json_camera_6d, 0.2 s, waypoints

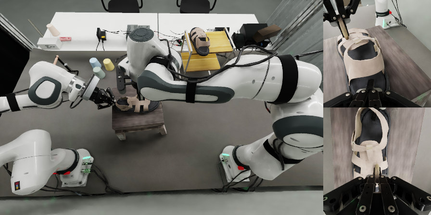R -114 -59 661, -16 41 90, -20 -90 38, 5. L -242 -16 686, 75 42 51, -25 90 -37, 1. Camera 932, 2 -40 -92
{"right": {"position": [-0.114, -0.059, 0.661], "rotation": [-0.967, 0.117, -0.226, -0.198, -0.902, 0.383], "gripper": 0.005}, "left": {"position": [-0.242, -0.016, 0.686], "rotation": [0.607, -0.148, -0.781, -0.252, 0.896, -0.366], "gripper": 0.001}}

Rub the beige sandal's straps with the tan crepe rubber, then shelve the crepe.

{"right": {"position": [-0.151, -0.059, 0.658], "rotation": [-0.968, 0.101, -0.230, -0.187, -0.901, 0.391], "gripper": 0.000}, "left": {"position": [-0.246, -0.006, 0.713], "rotation": [0.647, -0.145, -0.748, -0.252, 0.886, -0.390], "gripper": 0.000}}
